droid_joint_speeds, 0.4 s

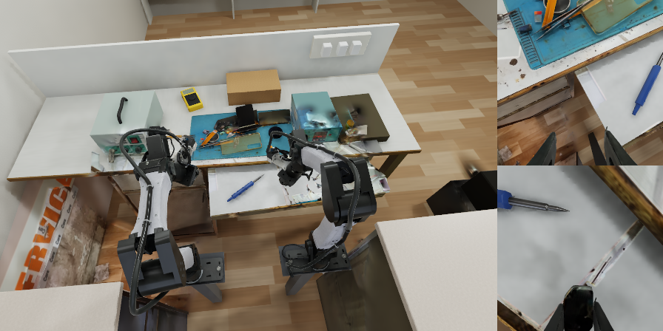R joints 5 91 51 -39 -12 -37, 292 -145 48, 18 23 -96, 69 -72 -4, 24. L joints 8 68 52 -45 20 30, 294 189 162, 51 -27 -82, -45 -89 1, 41. Camera -192 17 910, 55 -3 -84, -9 -100 -2

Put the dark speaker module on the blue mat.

[0.03, 0.24, 0.53, -0.18, 0.19, 0.64, 1.00, 0.00, 0.00, 0.00, 0.00, 0.00, 0.00, 0.54]
